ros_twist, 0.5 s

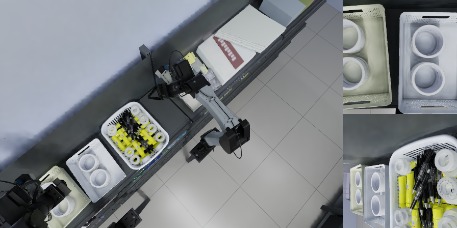R 321 -234 269, 49 69 -53, -2 -60 -80, 92. L 274 308 326, 42 -1 -91, -1 -100 0, 91. Camera 23 -47 1083, 22 -21 -95, -68 -73 0

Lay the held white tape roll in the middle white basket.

right_twist: {linear: {x: 0.000, y: 0.000, z: 0.000}, angular: {x: 0.00, y: 0.00, z: 0.00}}
right_gripper: {position: 0.092}
left_twist: {linear: {x: 0.001, y: -0.001, z: 0.001}, angular: {x: 0.00, y: 0.00, z: 0.00}}
left_gripper: {position: 0.092}
